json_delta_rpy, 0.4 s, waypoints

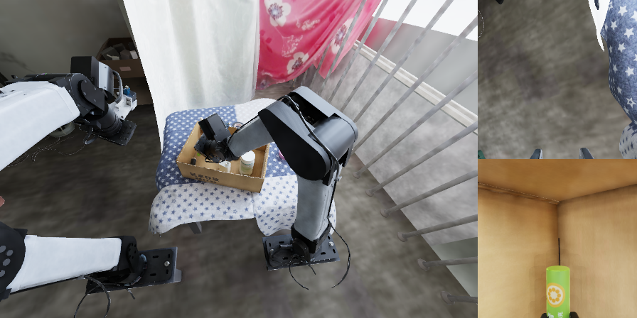R 376 55 56, 56 46 -69, -26 -70 -67, 14. L 329 282 192, 43 28 -86, -23 -88 -40, 27. Camera -65 -17 580, 59 -10 -80, -11 -99 4

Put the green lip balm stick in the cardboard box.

{"right": {"position": {"x": 18.9, "y": 7.9, "z": -10.1}, "rotation": {"roll": 1.9, "pitch": -3.5, "yaw": -1.2}, "grip": 0.00}, "left": {"position": {"x": 0.0, "y": 0.0, "z": -0.1}, "grip": 0.28}}
